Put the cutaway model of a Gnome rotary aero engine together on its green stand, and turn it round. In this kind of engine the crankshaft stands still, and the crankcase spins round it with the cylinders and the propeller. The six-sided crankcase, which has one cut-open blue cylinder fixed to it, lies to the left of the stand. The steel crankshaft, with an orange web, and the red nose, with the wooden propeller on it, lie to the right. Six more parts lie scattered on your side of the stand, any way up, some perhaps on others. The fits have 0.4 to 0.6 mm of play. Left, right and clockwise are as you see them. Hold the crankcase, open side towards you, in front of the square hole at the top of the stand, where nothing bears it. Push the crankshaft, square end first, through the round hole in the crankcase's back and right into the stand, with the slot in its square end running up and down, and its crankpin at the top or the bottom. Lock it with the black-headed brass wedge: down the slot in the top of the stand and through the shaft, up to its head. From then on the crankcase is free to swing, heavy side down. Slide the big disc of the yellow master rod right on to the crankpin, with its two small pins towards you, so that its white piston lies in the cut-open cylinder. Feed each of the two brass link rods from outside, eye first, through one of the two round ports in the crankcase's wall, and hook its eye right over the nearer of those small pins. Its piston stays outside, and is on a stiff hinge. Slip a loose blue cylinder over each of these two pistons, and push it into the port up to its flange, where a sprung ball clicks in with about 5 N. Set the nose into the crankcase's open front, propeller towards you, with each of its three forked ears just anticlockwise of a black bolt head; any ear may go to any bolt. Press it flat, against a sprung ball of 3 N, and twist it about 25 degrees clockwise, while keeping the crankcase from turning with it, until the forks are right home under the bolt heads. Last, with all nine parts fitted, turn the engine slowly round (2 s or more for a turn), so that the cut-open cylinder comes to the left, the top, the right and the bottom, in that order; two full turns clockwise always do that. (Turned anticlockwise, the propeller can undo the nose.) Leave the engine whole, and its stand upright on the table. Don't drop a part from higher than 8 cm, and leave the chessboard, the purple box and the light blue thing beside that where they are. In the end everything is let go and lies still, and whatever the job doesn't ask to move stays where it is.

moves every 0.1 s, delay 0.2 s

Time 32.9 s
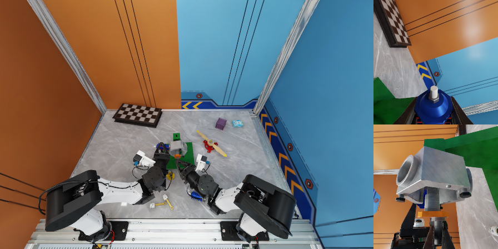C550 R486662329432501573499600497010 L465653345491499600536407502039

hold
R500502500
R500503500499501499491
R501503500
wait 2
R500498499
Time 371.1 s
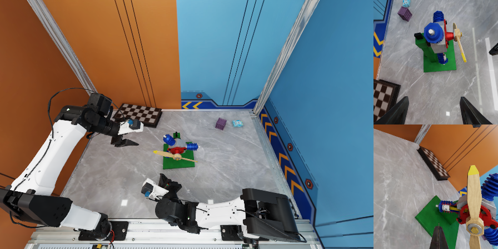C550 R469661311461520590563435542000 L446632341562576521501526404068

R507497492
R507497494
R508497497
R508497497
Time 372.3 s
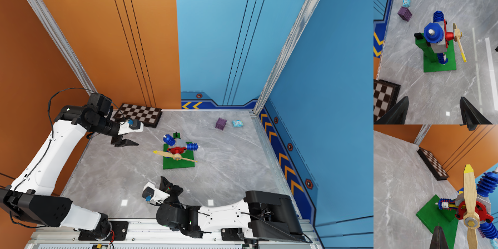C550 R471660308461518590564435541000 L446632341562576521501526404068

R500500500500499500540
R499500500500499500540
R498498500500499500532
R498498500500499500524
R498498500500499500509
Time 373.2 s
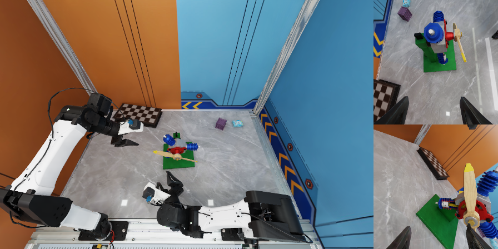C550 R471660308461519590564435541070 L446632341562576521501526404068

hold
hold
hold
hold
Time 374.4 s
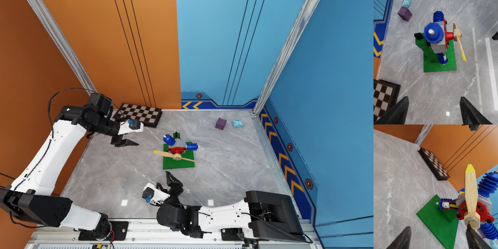C550 R471660308460519590563435542070 L446632341562576521501526404068

hold
hold
hold
hold
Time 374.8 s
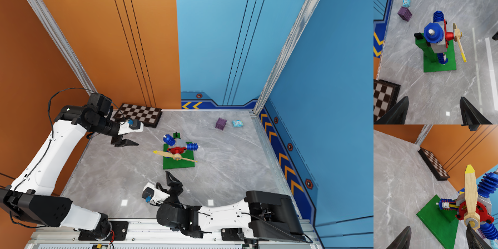C550 R471660308460519590563435542070 L446632341562576521501526404068

done
